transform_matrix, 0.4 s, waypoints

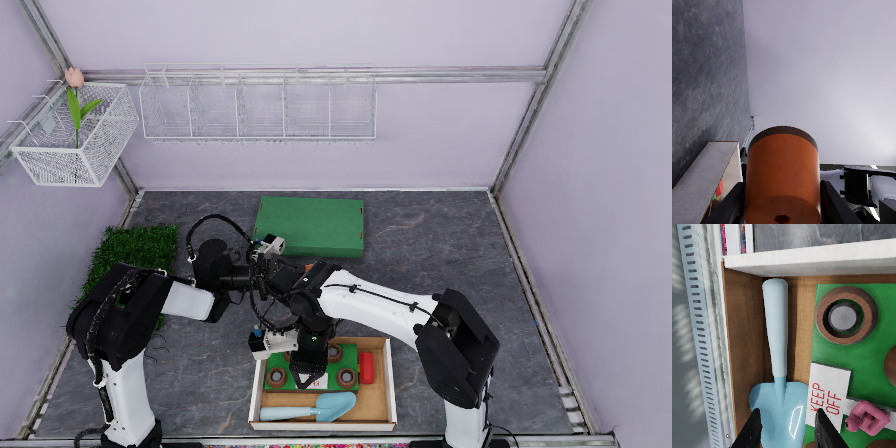R 132 7 93, -40 22 -89, 91 -1 -41, 34. L 332 18 147, 2 -100 -1, 3 -1 100, 46. Camera -128 -54 864, 65 -1 -76, -1 -100 0
right matrix: 0.099 0.912 -0.397 0.132 0.976 -0.011 0.217 0.007 0.194 -0.409 -0.892 0.093; gripper: 0.034
left matrix: 0.999 0.026 0.018 0.332 0.018 -0.007 -1.000 0.018 -0.026 1.000 -0.008 0.147; gripper: 0.046

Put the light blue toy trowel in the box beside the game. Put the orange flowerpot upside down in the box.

right matrix: 0.115 0.946 -0.302 0.172 0.861 0.057 0.506 -0.045 0.496 -0.318 -0.808 0.131; gripper: 0.046
left matrix: 1.000 0.025 0.018 0.332 0.018 -0.007 -1.000 0.018 -0.025 1.000 -0.007 0.147; gripper: 0.036
